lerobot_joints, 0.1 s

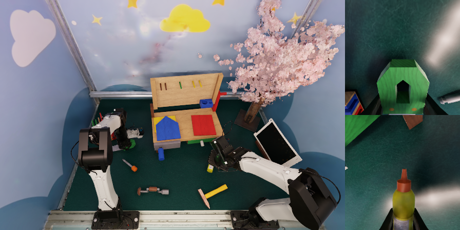R joints 34 79 42 -30 4 56, 250 -151 68, 36 15 -92, -34 -90 -28, 26. L joints 3 116 80 -54 0 71, 368 322 31, 0 -1 -100, -93 -37 0, 52. Camera -124 68 897, 63 -1 -77, -1 -100 1
{"right_j1.pos": 34.0, "right_j2.pos": 78.7, "right_j3.pos": 41.6, "right_j4.pos": -29.9, "right_j5.pos": 3.5, "right_j6.pos": 55.7, "right_grip.pos": 27, "left_j1.pos": 2.8, "left_j2.pos": 116.2, "left_j3.pos": 79.8, "left_j4.pos": -53.9, "left_j5.pos": 0.0, "left_j6.pos": 71.1, "left_grip.pos": 54}

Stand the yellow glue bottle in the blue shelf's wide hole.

{"right_j1.pos": 36.6, "right_j2.pos": 70.9, "right_j3.pos": 44.8, "right_j4.pos": -31.9, "right_j5.pos": 12.7, "right_j6.pos": 51.7, "right_grip.pos": 0, "left_j1.pos": 3.4, "left_j2.pos": 104.3, "left_j3.pos": 78.0, "left_j4.pos": -53.9, "left_j5.pos": 5.5, "left_j6.pos": 65.4, "left_grip.pos": 11}
